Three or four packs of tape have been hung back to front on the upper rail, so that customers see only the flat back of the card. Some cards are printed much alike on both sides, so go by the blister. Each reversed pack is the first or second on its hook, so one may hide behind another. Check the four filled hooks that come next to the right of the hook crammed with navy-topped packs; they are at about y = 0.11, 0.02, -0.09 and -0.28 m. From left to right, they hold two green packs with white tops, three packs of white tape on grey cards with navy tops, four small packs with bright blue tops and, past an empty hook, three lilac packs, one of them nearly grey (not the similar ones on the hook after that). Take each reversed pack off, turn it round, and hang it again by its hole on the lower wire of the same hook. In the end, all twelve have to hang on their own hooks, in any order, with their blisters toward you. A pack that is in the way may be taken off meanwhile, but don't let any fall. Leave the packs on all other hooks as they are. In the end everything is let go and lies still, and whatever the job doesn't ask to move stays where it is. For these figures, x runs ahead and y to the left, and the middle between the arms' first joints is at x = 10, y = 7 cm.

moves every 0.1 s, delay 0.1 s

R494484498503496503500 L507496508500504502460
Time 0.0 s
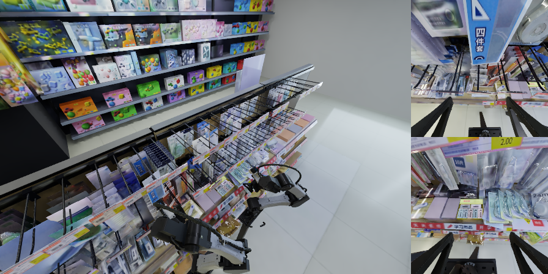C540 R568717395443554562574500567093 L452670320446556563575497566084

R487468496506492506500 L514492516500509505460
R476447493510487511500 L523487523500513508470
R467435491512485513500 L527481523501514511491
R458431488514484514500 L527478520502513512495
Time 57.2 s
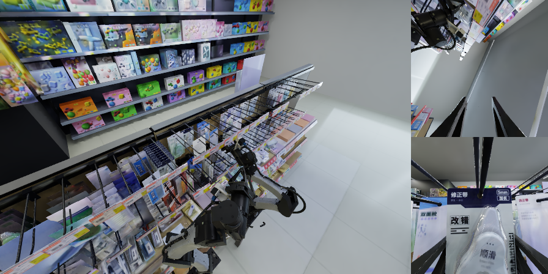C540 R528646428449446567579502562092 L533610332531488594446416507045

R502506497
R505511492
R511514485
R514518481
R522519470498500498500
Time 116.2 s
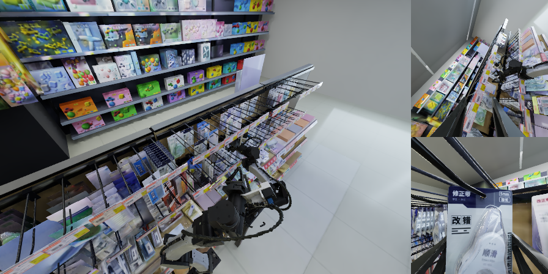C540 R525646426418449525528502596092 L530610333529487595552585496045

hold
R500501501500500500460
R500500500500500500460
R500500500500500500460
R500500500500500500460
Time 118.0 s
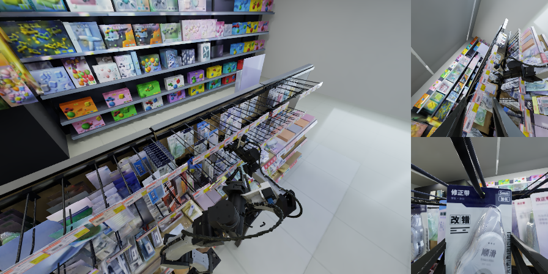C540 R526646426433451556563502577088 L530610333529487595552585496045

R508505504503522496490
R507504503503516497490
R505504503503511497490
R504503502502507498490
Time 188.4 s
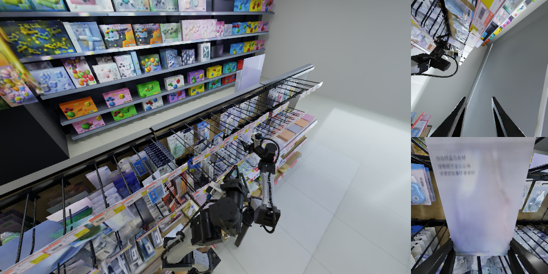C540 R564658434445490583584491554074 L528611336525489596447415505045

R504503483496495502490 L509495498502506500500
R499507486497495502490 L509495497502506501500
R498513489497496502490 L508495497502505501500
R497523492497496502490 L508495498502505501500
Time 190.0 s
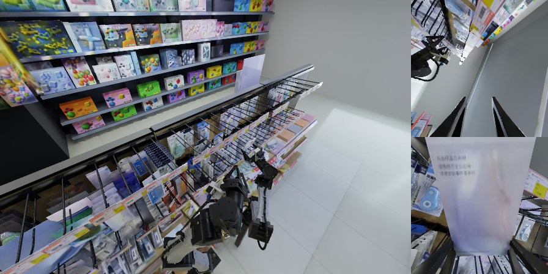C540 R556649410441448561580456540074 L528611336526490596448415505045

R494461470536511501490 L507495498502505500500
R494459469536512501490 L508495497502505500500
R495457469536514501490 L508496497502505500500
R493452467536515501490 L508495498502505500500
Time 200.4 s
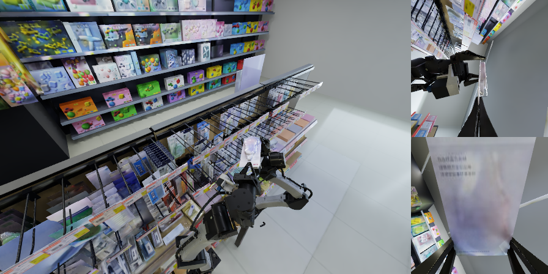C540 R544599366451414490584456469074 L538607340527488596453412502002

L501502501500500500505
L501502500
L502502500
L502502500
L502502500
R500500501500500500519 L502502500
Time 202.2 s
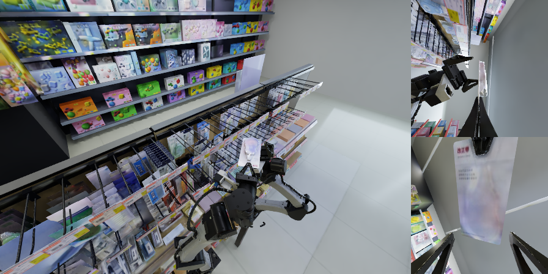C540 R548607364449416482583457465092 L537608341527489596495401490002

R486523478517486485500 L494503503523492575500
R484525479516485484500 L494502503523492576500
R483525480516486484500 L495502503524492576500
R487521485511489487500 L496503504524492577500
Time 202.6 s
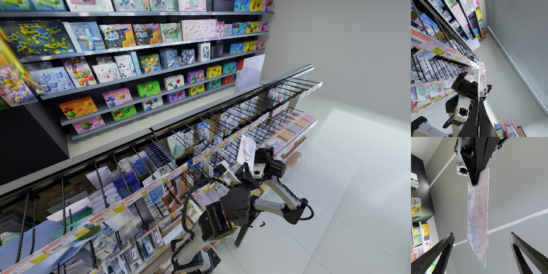C540 R545612358444427462582455466092 L534609342528488595568432471002

R491516490507493490500 L496504504524492577500
R494512494503496493500 L497501502524492577500
R494509498501498494500 L499501501524492578500
R493508501499499494500 L501501501525491578500
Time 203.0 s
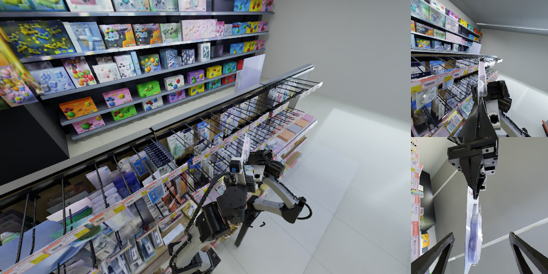C540 R545613356443430456582454466092 L533610342530489595595493469002

R493508503499499495500 L499499501526490578500
R492505503499499495500 L499498501526490578500
R491503503499499495500 L498497501526490577500
R489501503499499495500 L497496501519492555500
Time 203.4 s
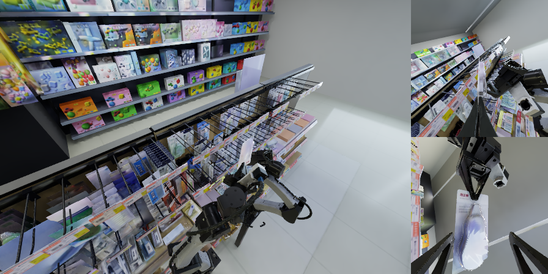C540 R545613355443431456582454467092 L534611343532489594568572485002

R487499504498499495500 L497496501512494534500
R486498506498500495500 L497495501507497516500
R484498508498501494500 L496495501504498507500
R484498510498502495500 L496495500502498502500
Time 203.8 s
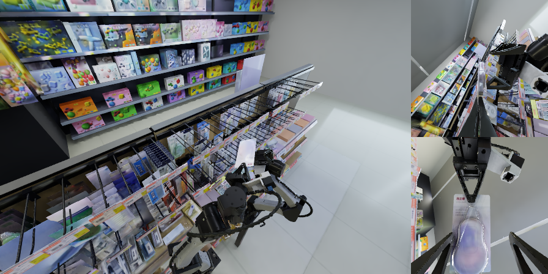C540 R544611354444431454583454468092 L534611343532490594551586492002

R485499509498502495500 L496495500
R486500508498501495500 L496495500
R487500507498501496500 L495495501501498498500
R489501506498501496500 L495495501501498498500
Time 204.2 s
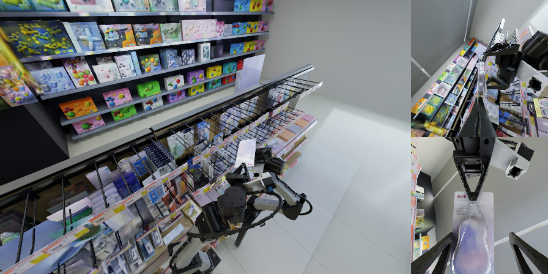C540 R543610355443431455582453467092 L534611343532490594549587493002

R490502507498501496500 L496495500501498497500
R491502507498501496500 L496495500501499497500
R492502506498501497500 L496495501501499497500
R493503505498501497500 L496495501501498497500
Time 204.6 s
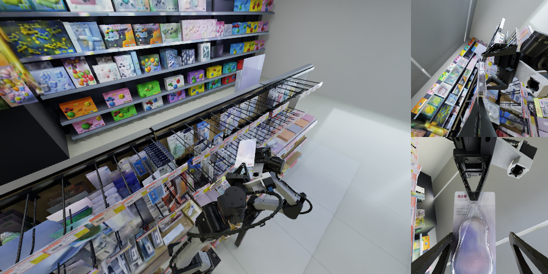C540 R542610355443432455582453468092 L534611343532490594549587493002

R493503505498501497500 L496495500501499497500
R493503505498501497500 L496495500501499497500
R493503505498501497500 L496495500501499497500
R494503505498500497500 L496495500501499497500
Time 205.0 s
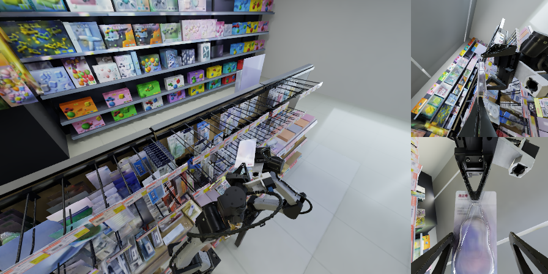C540 R541610356442432455581452467092 L534611343532490594548587493002

R494502504498500497500 L496495500501499497500
R494502504498500497500 L497495500501499497500
R494502504498500497500 L497495500501499497500
R494502504498500497500 L497495501501499497500
R494502504498500497500 L497495501501499497500
R494502504498500497500 L497495500501499497500
R494502504498500497500 L497495500501499497500
R494502504498500497500 L497495500501499497500
R495502504 L497495500501499497500
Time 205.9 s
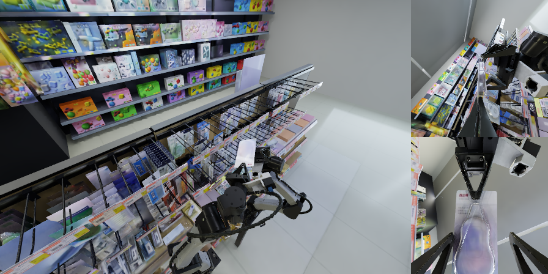C540 R541610356441432456581451468092 L534611343532490594548587493002

R496502503 L497495500501499497500
R498501502 L497495500501499497500
R498501501 L497496501
R498501501 L498498501
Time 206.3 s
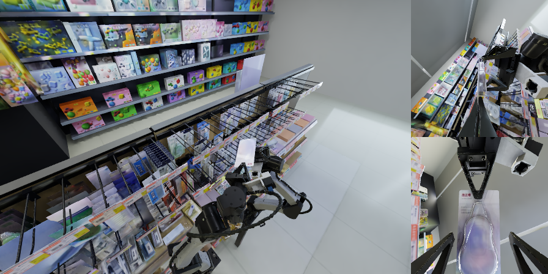C540 R540610356441432456580450468092 L534610343531488594550586494002

R498501501 L498499501
hold
hold
hold
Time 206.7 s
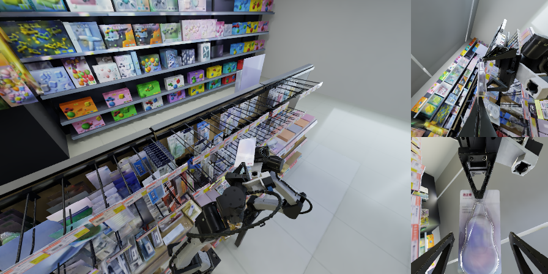C540 R540610357440432457580450468092 L533610343531488594550586494002

hold
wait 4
R496499500499499501500
R493496500498499502500
R491491501
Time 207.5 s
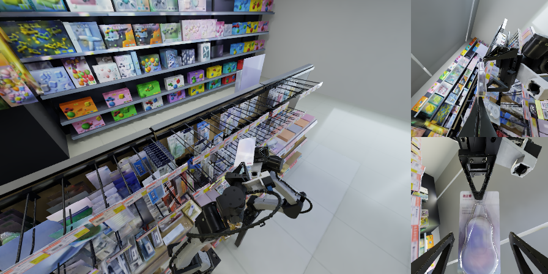C540 R539610355442433455581450470092 L533610343531488594551586494002

R490486505498502502500
R492486507498503501500
R494489507498503501500
R497494505498503501500
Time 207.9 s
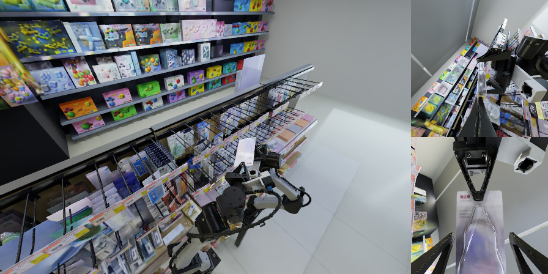C540 R536607356442432455581450471092 L533610343531488594551586494002

R500496503
R502496502
R503496501
R504496501
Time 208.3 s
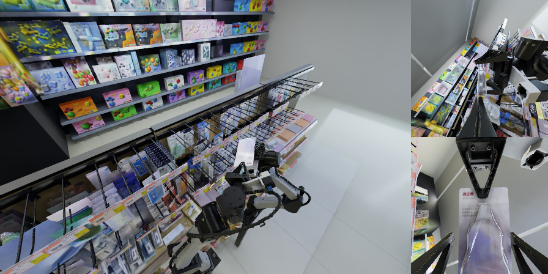C540 R535607357441432456581449470092 L533610343531488594551586495002

R504497501
R504497501
R504497501
R504497501
R504497501
R504497501
R504497500
R504497499
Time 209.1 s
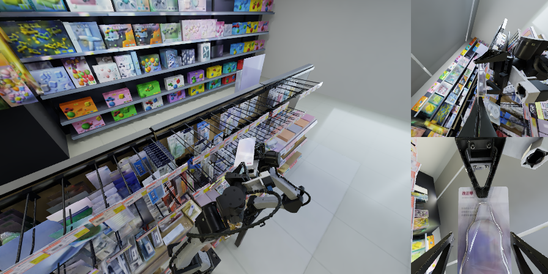C540 R536606357441432457581449470092 L533610343531488594551586494002

R503498499
R503498499
R503498499
R503499498
R503499498
R503499498
R503499498
R503499498
R503499498
R503499499500500501460 L500500500500500500490
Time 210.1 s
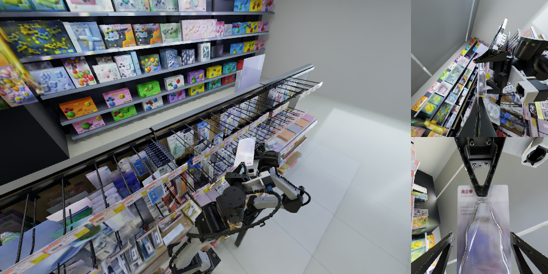C540 R536606357441431458581449470092 L533610343531488594551586494002

R503498499500500500460
R503499499500500500460
R503499498500500500460
R503499498500499500460
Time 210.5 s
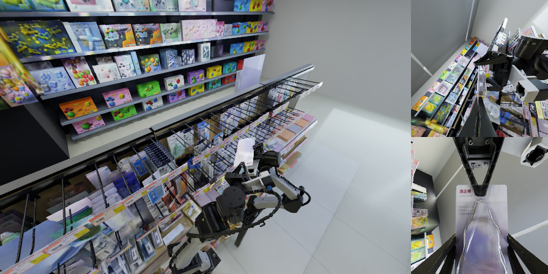C540 R536606357442431458581450470075 L533610343530488595551586495002

R503499498500499500460
R503499498
R503499498
R503499498
R503499498
R503499498
R503499498
R503499498
R503499498
R502499498
R502499498
R502499498
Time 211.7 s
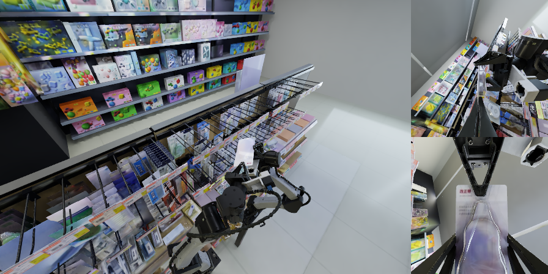C540 R536606358441431458581450470075 L533610343530488595551586495002

R502499498 L500500499500500500540
R502500498 L501500499500500500540
R502500498 L500500500500500500531
L500502500500500501506
L500503500
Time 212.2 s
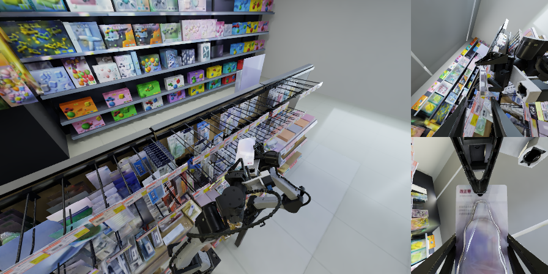C540 R536606357442431458581449472075 L533609343531487594552585495044

L500503500
L499503500
L499503500
R500500501 L496504492
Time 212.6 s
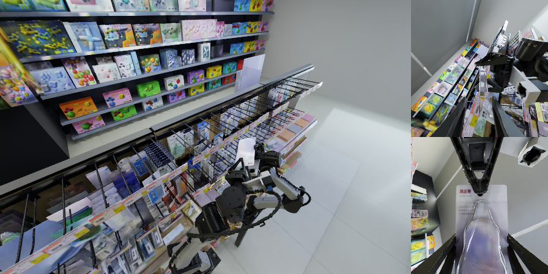C540 R537605357442431458581449472075 L533609343531487594552585495045

R500500503 L493505484
R501500506 L488506475499498502500
R501500509 L481506473499495502500
R504509517493497499490 L481504484499493502500
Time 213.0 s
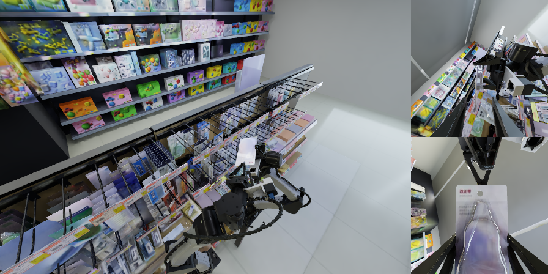C540 R538605358442429459582452469075 L534610334538486592552585491045

R507519525484494499490 L482503496499490503500
R512529533475490499490 L484501504499489503500
R520530536470488501490 L494504504499493505500
R526527536467487504490 L499506502499495506500
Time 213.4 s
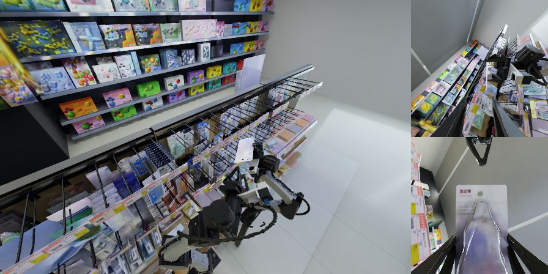C540 R539613368440425472580444479075 L528609333532485594556583494045

R528526535466486506490 L501506501500497506500
R527526537464485506490 L501506501500497506500
R526527539464485506490 L501506501500498505500
R525529542463485506490 L500505501500498505500
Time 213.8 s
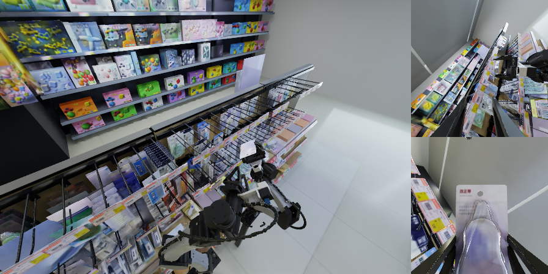C540 R547622379444417494583444502075 L529610333531485594555583494045

R523531544462485506490 L499505501499498505500
R522532544462484506490 L499504501499498505500
R521533544462484506490 L499504501499498505500
R521535545461484506490 L499505501499498505500
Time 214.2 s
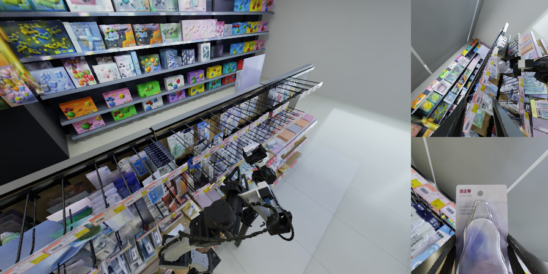C540 R554631392448417518584452525075 L529609333531485594556583495045

R519537545461484505490 L500506501499498505500
R517539545461483504490 L500506501499498505500
R515541546460482504490 L500506501499498505500
R514544548460482504490 L500506501499498505500
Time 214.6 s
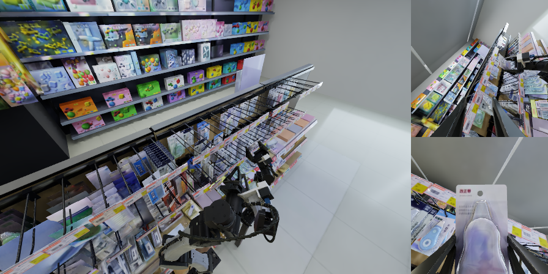C540 R562641406450426544583471547075 L529609333531485594555583495045

R514546550459483504490 L500506501499498505500
R513544545462484503490 L500506501500498505500
R511540539466486502490 L500504500500498504500
R497529534475489501490 L500503500500499503500
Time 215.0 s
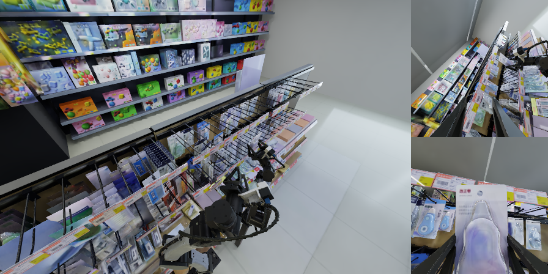C540 R568650418447439560579490560075 L529610333530487594553584495045

R483517531485491500490
R478508524492494499490
R484502521496499498490
R497501517498504499490
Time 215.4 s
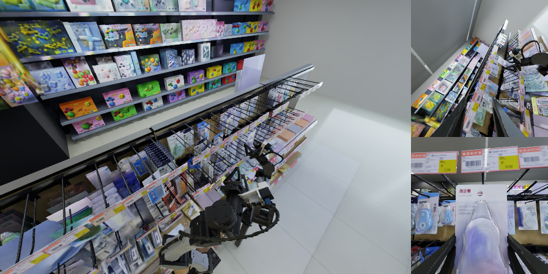C540 R562654425441447561572499569075 L529610333530487595553585495045

R502502513498504500490
R503502509499503500490
R501500505
R500500503
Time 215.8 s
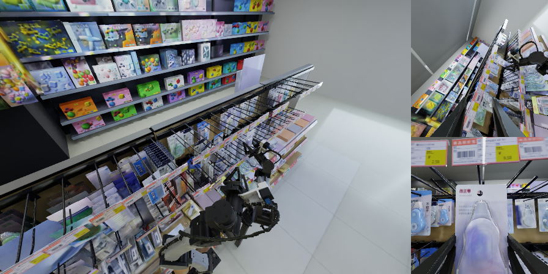C540 R562655427443448564574501567075 L529611333530487595552585495045

R500499502
R499499502
R499499502
R499499502
R500499502
R500499501
R499499501
hold
R499499501
hold
R499492504
R499485506
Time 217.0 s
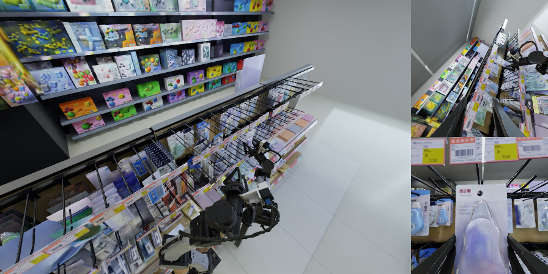C540 R562654428443448564574500567075 L529611333530487595552585495045

R499480508
R499481508
R498488509
R497493510
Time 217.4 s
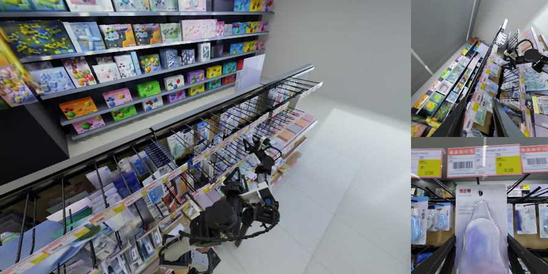C540 R561648429443447563574499567075 L529611333530487595552585495045

R497498509
R498499508
R499499505
R500499503
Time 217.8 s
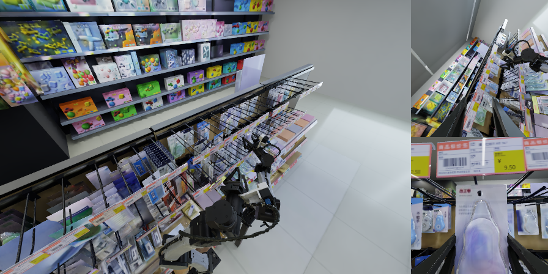C540 R561648432443448564574501567075 L529611333530487595552585495045

hold
R499498500
R499498499
R499498499
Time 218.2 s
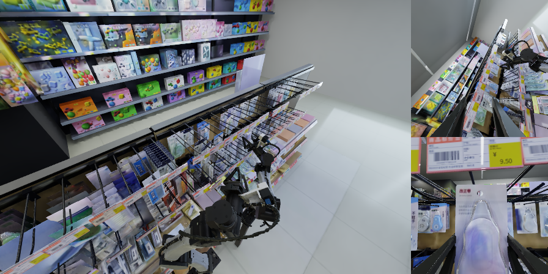C540 R561649433443449565575502567075 L529611333530487595552585495045

R500498499
R499498499
R499497499
R499497499
R499498499
R499498499
R499498499
R499497497
R498497496
R498498496
R498497496
R499497496
R499497496
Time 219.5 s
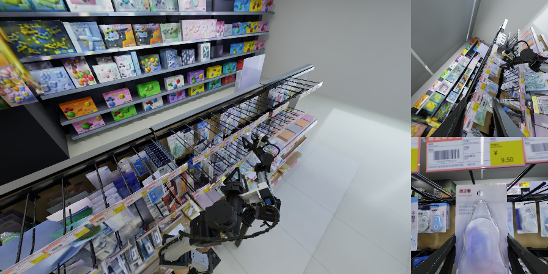C540 R561648433443449565575502567075 L529611333530487595552585495045

R499497496
R499497496
R499497496
R499497496
R499498497
R499499498
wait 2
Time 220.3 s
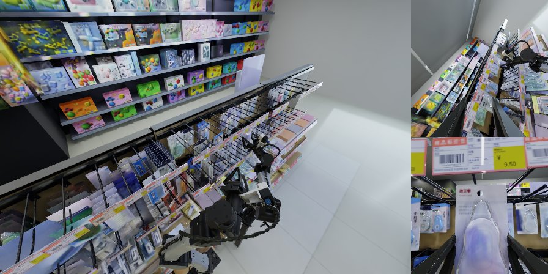C540 R560648432443449564575501567075 L529611333530487595552585495045

hold
R499498501
R498496502
R498496502
R499497503
R500500504
R500501504
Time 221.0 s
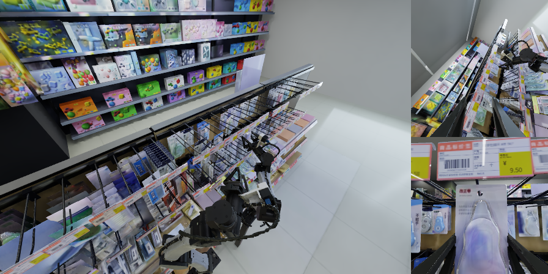C540 R559646432443448564574500567075 L529611333530487595552585495045

R501502504
R501502503
R501501503
R501501503
R501501503
R501501503
R501501503
R501501503
R501501503
R501501502
